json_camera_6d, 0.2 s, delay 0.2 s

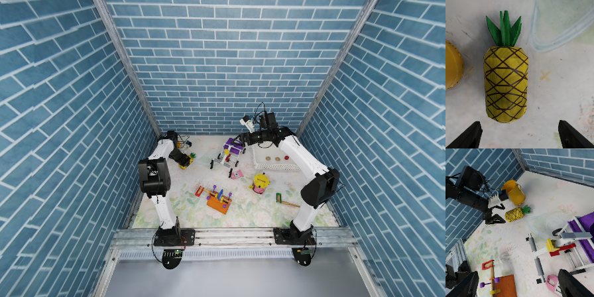R 80 -43 775, -81 12 57, 55 -16 82, 85. L -259 85 941, 13 49 86, 83 42 -36, 81. Camera 864, 1 -65 -76
{"right": {"position": [0.080, -0.043, 0.775], "rotation": [-0.187, -0.980, -0.067, 0.551, -0.161, 0.819], "gripper": 0.085}, "left": {"position": [-0.259, 0.085, 0.941], "rotation": [0.537, -0.766, 0.353, 0.833, 0.418, -0.362], "gripper": 0.081}}

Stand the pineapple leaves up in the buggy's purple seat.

{"right": {"position": [0.083, -0.045, 0.769], "rotation": [-0.183, -0.980, -0.079, 0.555, -0.170, 0.814], "gripper": 0.086}, "left": {"position": [-0.272, 0.082, 0.959], "rotation": [0.568, -0.761, 0.313, 0.813, 0.460, -0.358], "gripper": 0.082}}
